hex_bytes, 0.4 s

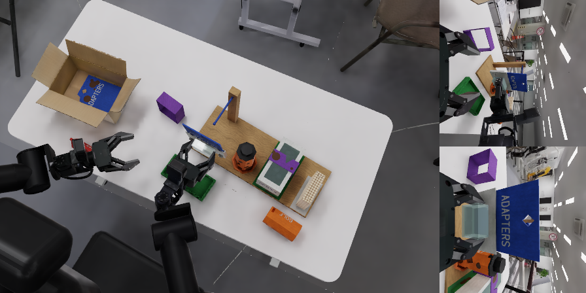R -50 1226 387, 51 23 83, 86 -2 -52, 68. L -255 1215 384, 96 10 27, 27 0 -96, 75. Camera 1340, 0 95 31, 100 0 0

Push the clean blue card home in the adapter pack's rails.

7F28158BE81B7BE836BD27FC8017FE8008008004A6
